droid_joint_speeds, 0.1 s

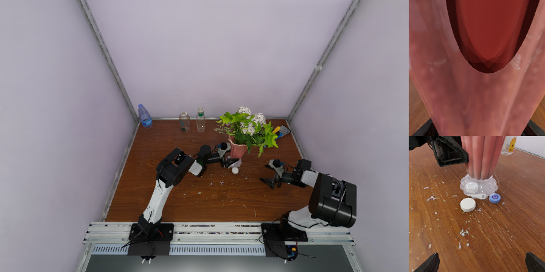R joints -23 86 32 -22 -64 -74, 271 -264 86, 46 77 -43, 85 -52 -1, 89. L joints -37 131 63 67 41 -2, 364 -108 122, 21 -98 -1, -98 -21 4, 69. Camera -128 61 891, 63 0 -78, 0 -100 0

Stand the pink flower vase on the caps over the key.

[0.00, 0.00, 0.00, 0.00, 0.00, 0.00, 0.01, 0.02, 0.12, -0.01, 0.14, 0.03, 0.00, 0.69]
